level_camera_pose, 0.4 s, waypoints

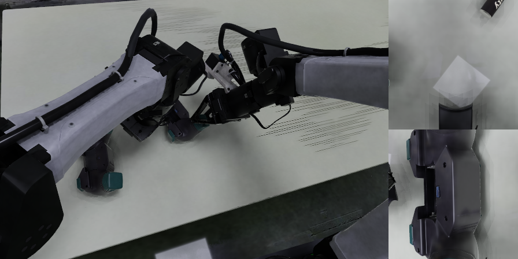R 87 501 326, -64 77 5, 69 55 47, 37. L -51 528 307, -26 95 19, 57 -1 82, 21. Camera 562, 12 86 50, 99 -14 0
R522625331436577505569555547037 L487632327474595519557499582021

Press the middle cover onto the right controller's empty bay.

R522625331436577506570554547031 L487633327473594519556499583015
